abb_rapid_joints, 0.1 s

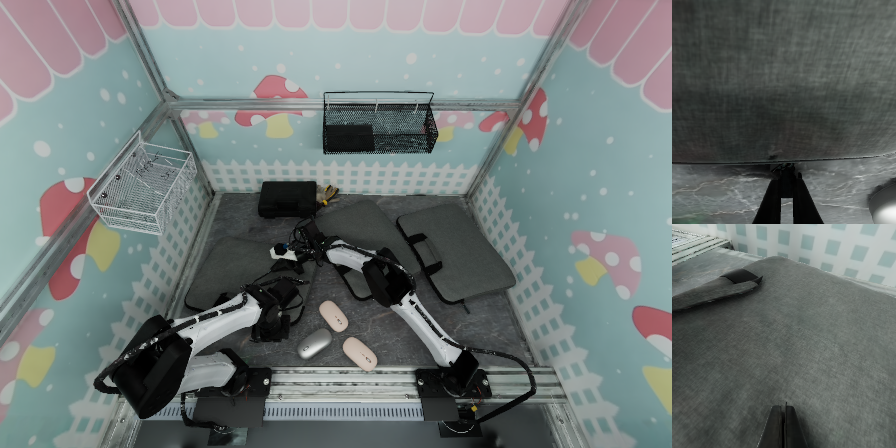R joints 45 157 126 -10 -58 -42, 346 236 36, -31 88 -36, 93 36 7, 0. L joints -38 70 31 -52 3 -37, 119 203 22, -4 -3 -100, 0 -100 3, 8. Camera -141 42 896, 63 -2 -78, 0 -100 2
T_ROB_R: MoveAbsJ [44.6,157.3,125.7,-10.5,-57.9,-42.2], vmax, fine, tool0;
T_ROB_R: g_MoveTo 0.0;
T_ROB_L: MoveAbsJ [-37.8,70.3,31.4,-51.8,2.5,-37.0], vmax, fine, tool0;
T_ROB_L: g_MoveTo 8.3;

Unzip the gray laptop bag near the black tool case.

T_ROB_R: MoveAbsJ [44.6,158.8,124.4,-11.4,-55.7,-42.7], vmax, fine, tool0;
T_ROB_L: MoveAbsJ [-32.0,67.9,29.5,-51.6,-0.5,-27.3], vmax, fine, tool0;
T_ROB_L: g_MoveTo 4.5;
